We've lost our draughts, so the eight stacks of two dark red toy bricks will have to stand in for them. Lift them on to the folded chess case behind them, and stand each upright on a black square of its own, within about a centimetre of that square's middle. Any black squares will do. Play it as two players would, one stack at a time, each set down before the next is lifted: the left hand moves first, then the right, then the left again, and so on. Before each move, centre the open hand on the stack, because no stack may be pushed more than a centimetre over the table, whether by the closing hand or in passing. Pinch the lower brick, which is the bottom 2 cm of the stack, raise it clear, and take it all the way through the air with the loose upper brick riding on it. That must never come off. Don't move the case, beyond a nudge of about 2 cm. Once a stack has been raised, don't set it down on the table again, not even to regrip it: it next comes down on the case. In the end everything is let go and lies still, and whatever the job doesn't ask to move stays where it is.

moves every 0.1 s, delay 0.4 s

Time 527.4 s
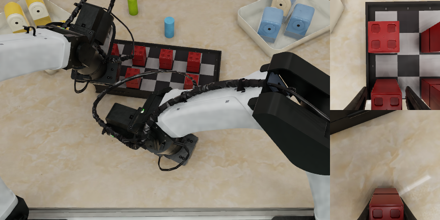C558 R508671333524590536586497450031 L457661379507586551599502484056

R494470546500485499500 L476470472496499502500
R495481539500485498500 L472481476496499502500
R492492538499484497500 L465490479496499502500
R491500536499484497500 L465497481495500501500
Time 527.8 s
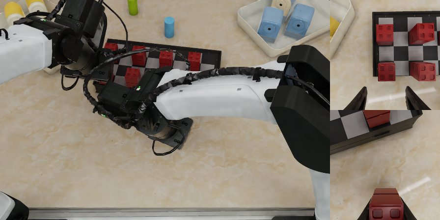C558 R504660339520590538589499455031 L456647373508584553599501483056

R489502535499486498500 L467503482495501501500
R490500528500489500500 L477504485495503501500
R488499525501490501500 L483504487496504500500
R489499522501492502500 L486503489497503500500
